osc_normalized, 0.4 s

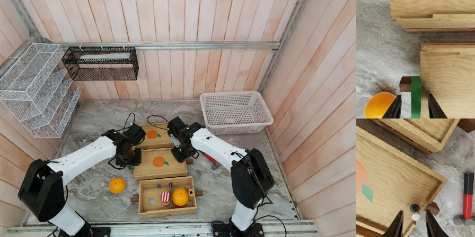R 292 -90 105, 15 11 -98, 56 -83 0, 31. L 273 134 93, 16 1 -99, 7 -100 0, 34. Camera -119 -62 882, 63 -1 -77, -2 -100 0

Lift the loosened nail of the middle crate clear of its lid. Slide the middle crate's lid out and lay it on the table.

[-0.001, -0.003, 0.002, 0.000, 0.000, 0.000, 0.35, 0.000, 0.000, 0.000, 0.000, 0.000, 0.000, 0.27]
